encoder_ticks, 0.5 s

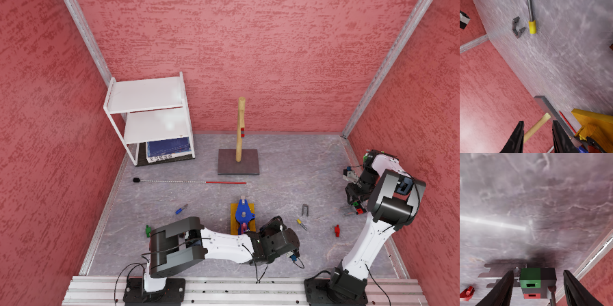R joints -26 125 94 -67 6 -38, 335 -488 34, -16 -5 -99, 22 -98 1, 55. L joints -77 110 63 2 -43 82, 213 -120 99, 77 -36 -52, -24 60 -76, 30. Camera -116 57 901, 63 0 -77, 1 -100 1
1755,3468,3119,1290,2116,1611,55,1168,3294,2767,2065,1564,2984,30

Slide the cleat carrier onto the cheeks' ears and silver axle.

1755,3478,3120,1288,2118,1608,57,1168,3294,2767,2065,1564,2984,30
